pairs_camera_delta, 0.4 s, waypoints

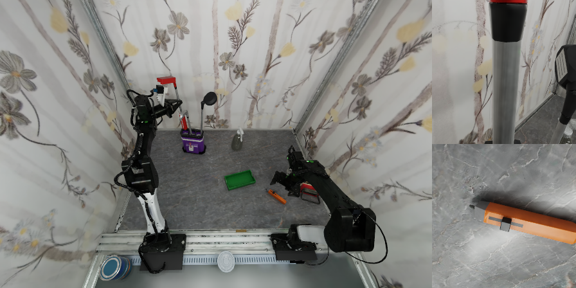R 333 231 824, -18 57 80, 85 51 -17, 96. L -191 -216 821, 78 -48 40, 62 54 -56, 12. Camera 897, 1 -63 -78

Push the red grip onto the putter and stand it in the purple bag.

R: position x=+15 y=+6 z=+0 rotation rx=-0.3 ry=+7.2 rz=+4.6 grip=+1 | L: position x=-2 y=-7 z=-2 rotation rx=+6.2 ry=-2.0 rz=-0.2 grip=-12
